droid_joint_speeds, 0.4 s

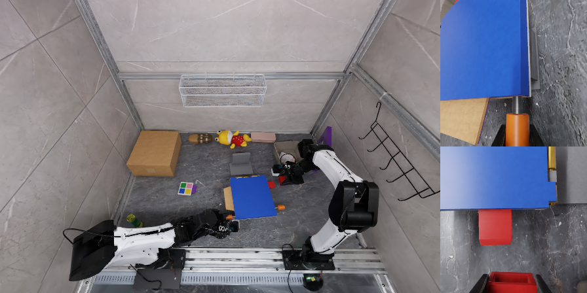R joints -2 98 76 -67 -27 -97, 312 -235 132, 1 47 -88, 100 7 6, 40. L joints -67 62 17 8 -11 38, 148 32 93, 49 -65 -58, -81 -8 -58, 18. Camera -122 54 892, 65 1 -76, 1 -100 0

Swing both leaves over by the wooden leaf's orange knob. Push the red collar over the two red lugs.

[0.09, -0.02, -0.04, 0.07, -0.01, 0.10, 1.00, 0.00, 0.00, 0.00, 0.00, 0.00, 0.00, 1.00]
